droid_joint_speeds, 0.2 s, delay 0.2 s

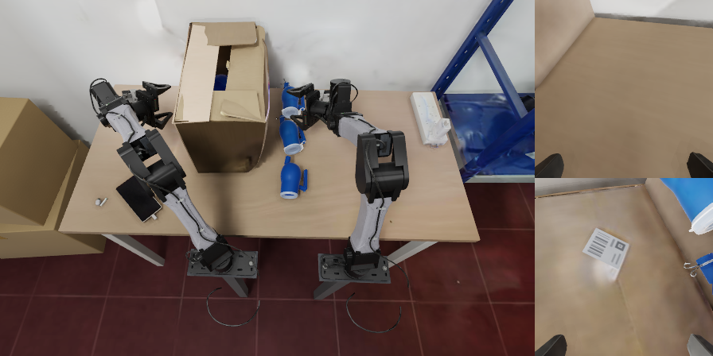R joints 8 113 75 8 -44 80, 500 -4 162, 52 78 -35, -37 -16 -91, 92. L joints 40 121 104 -39 63 -42, 472 406 198, 76 -51 -40, 38 -14 91, 92. Camera -178 43 922, 46 3 -89, 4 -100 -1

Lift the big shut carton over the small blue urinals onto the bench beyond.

[0.04, 0.16, 0.02, 0.36, 0.03, 0.25, 0.00, -0.05, 0.07, -0.08, 0.35, 0.03, -0.29, 0.00]
